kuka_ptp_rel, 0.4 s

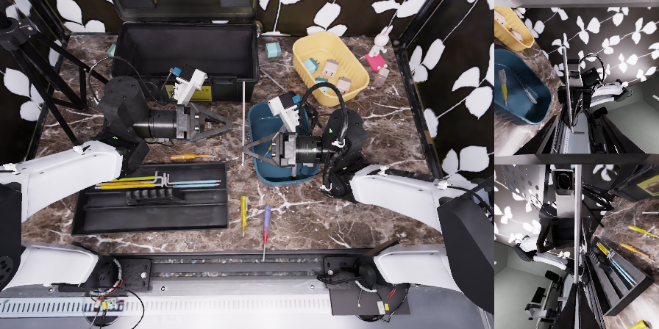R joints 26 86 29 51 -63 59, 237 -22 197, 2 100 -4, 43 -5 -90, 4. L joints -22 87 40 44 68 -59, 273 25 231, 0 -100 -3, -43 -2 90, 61. Camera 0 0 700, 38 -3 -93, -1 -100 3

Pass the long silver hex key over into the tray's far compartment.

R: PTP_REL {A1 1.49, A2 -0.61, A3 1.28, A4 -1.86, A5 1.21, A6 0.17}
R: GRIP(0.0)
L: PTP_REL {A1 -1.35, A2 -0.33, A3 1.28, A4 -1.49, A5 -0.97, A6 0.24}
L: GRIP(62.4)
